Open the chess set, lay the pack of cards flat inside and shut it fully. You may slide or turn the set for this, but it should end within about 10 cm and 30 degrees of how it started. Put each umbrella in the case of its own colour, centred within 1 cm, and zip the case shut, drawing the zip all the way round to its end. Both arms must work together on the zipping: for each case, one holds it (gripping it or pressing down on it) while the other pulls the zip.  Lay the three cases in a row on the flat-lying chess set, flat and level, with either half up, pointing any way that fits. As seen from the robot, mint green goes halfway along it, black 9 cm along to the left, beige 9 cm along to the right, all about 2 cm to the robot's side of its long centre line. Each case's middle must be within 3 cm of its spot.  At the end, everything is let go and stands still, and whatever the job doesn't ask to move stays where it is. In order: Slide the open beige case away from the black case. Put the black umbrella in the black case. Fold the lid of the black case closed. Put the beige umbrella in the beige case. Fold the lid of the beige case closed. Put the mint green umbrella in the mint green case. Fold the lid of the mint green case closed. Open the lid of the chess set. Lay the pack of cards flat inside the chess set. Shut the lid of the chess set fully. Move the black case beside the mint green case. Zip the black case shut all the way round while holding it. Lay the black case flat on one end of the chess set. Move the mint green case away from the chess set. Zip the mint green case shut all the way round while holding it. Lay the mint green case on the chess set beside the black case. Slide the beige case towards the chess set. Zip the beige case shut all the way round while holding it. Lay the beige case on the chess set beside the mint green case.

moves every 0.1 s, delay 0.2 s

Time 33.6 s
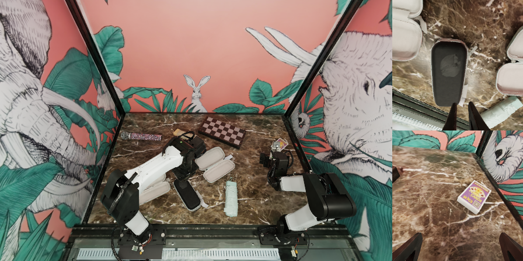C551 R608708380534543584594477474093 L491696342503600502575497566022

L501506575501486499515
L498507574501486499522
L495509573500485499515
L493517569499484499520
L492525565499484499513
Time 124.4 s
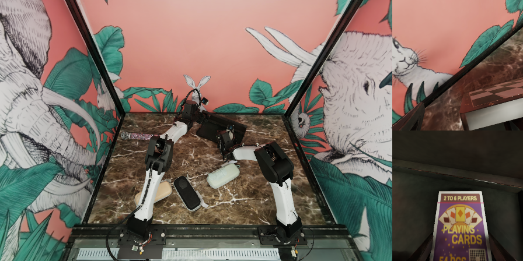C551 R550721413520558579597499476060 L513694445547543577578521441093

R500517502496497499500
R501518502496497498500
R501518501495498498500
R501519501495498498500
R501519501495498498500
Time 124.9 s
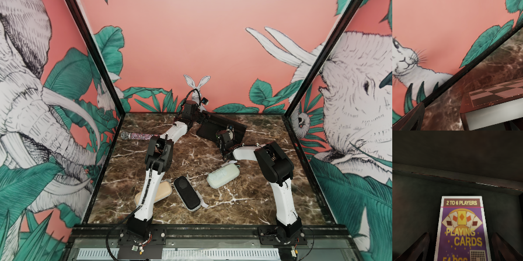C551 R550720414519556580597501476076 L513694445547543577578521441093

R501519501495498498500
R501509498495498498500
R500498495495498498500
R499486490495498498500
R499473487496498499500
R498467472497498499500
R498471457496498499500
R500482436494499498500
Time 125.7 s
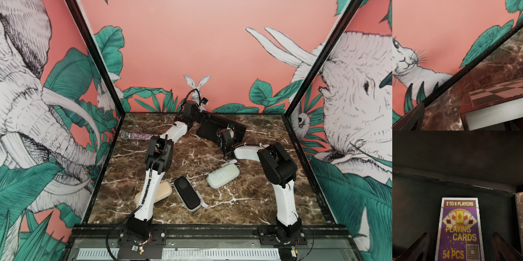C551 R550711412519556581597501477076 L513694445547543577578521441093

R502489424493500497500
R504494428494501497500
R506495438494501497500
R508501460495502497500
R510508473494503496500
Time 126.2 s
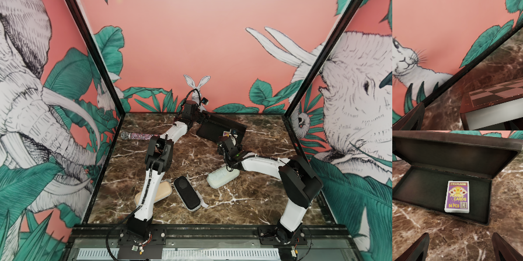C551 R547699386515556582598502480076 L513694445547543577578521441093

R510513485494502496500
R508515490494501496500
R507513492494501496500
R505511494495500496500
R505511495495500497500
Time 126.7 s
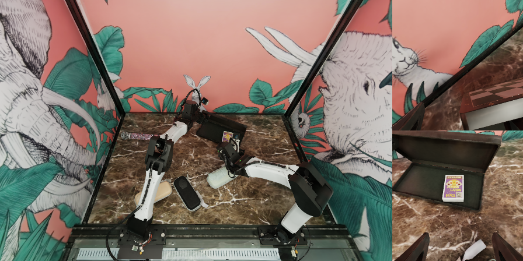C551 R548698381518557581598501478076 L513694445547543577578521441093

R504510495496500497500
R503510495496500497500
R504510495496500497500
R503510495496499497500
R503510495495499497500
R503510495495499497500
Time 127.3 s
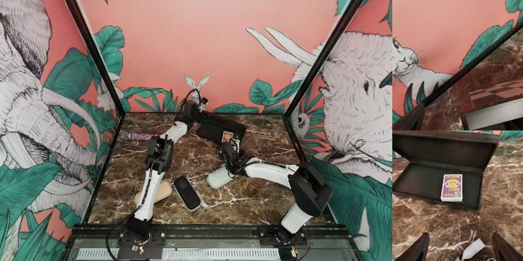C551 R549698381518557580597501477076 L513694445547543577578521441093

R503510495496499497500
R503510495496499497500
R503510496496499497500
R503509496496499497500
R503509496496499497500
R503509496496499497500
R503509496496499497500
R503509496496499497500
R503509496496499497500
R502508496496499498500
R501507497497499498500
R500505498
R500505499
R499504499
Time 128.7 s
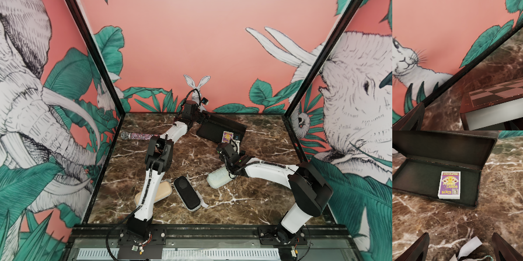C551 R549700380519558579597498477076 L513694445547543577578521441093

R499504500
R499503500
R499503500
R499503500 L496508493497500501500
R499503500 L492515485494499501500
R499503500 L488525477491498502500
R499503500 L484525473489498502500
R499503500 L484516476490497500500
R499503500 L484512479491497500500
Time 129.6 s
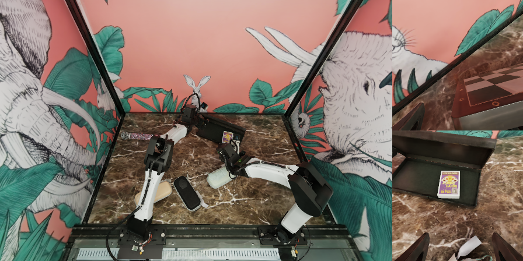C551 R550700380520558579597498477076 L511706439545553572578517439093

R499503500 L487512483491497499500
R500503500 L489516485491497499500
R500502500 L490516488491497500500
R500502500 L492517489491497500500
R500502500 L491516489492497500500
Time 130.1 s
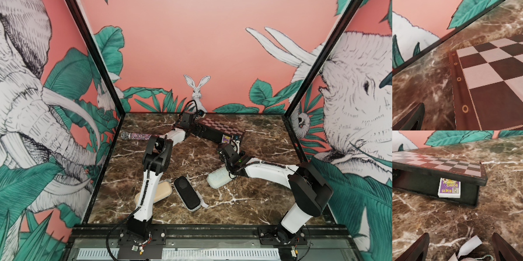C551 R549700380519559579598498478076 L508716433543561566579511439093

R500502500 L491518487492498500500
R500502500 L489516483493498500500
L488511481495498500500
R500502500 L487503480497498500500
L486504477496499501500
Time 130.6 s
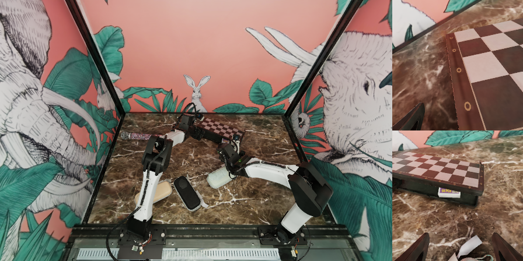C551 R549700380519559579598498478076 L506720430543564564580507440093

L486504477496499502500
L486504477496500502500
L486492476496500502500
L487477477496500502500
L489454481
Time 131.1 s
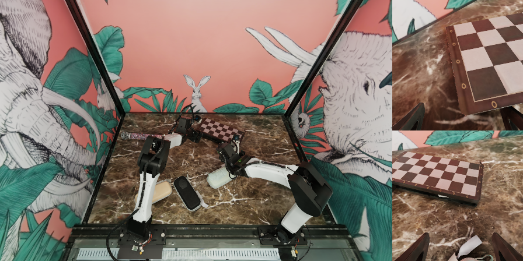C551 R549701379519559579598498478076 L502721423542566562580505441093

L490439483
L491451484
L491471484
L493493487496500502500
L494504489495500503500
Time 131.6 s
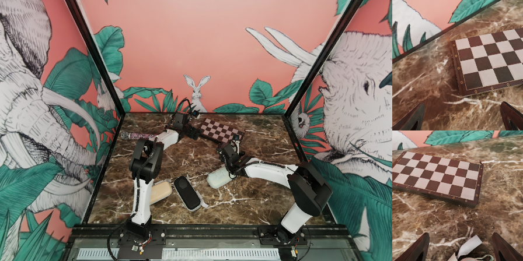C551 R549701379519559579598498478076 L500702420543563565580506441093

L495503491496500502500
L495501492497500502500
L495500493
L495499493
L496499494
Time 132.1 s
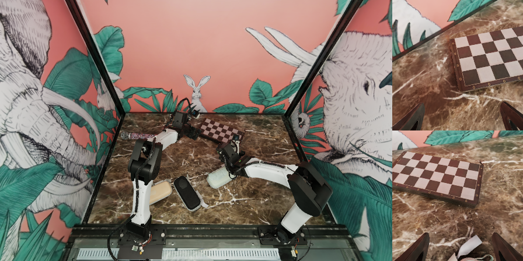C551 R549701379519559579598498478076 L500703418542565563580505441093

L496499494
L496499494
L495499494
L496499494
L496498494
L496498495
L496498495
L496497495
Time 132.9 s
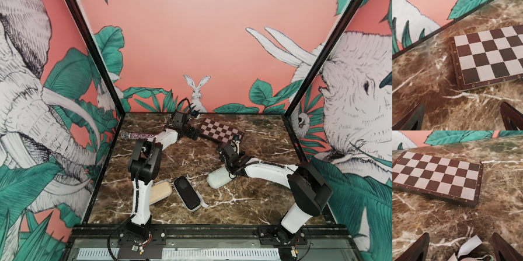C551 R549701379519559579598498478076 L499703418542566562580505441093

L496497495
L496497495
L496497495
L496497495
L496498496
L497499496
L497500496
L497500496
L497500496
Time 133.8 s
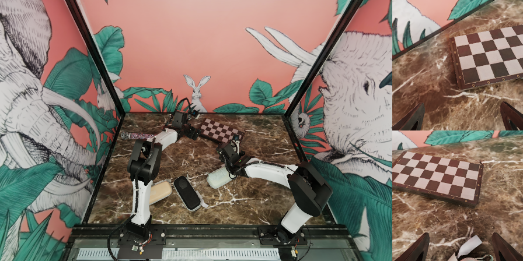C551 R549701379519559579598498478076 L499703418542566562580505441093

L497500496
L498500497
L498500498
hold
hold
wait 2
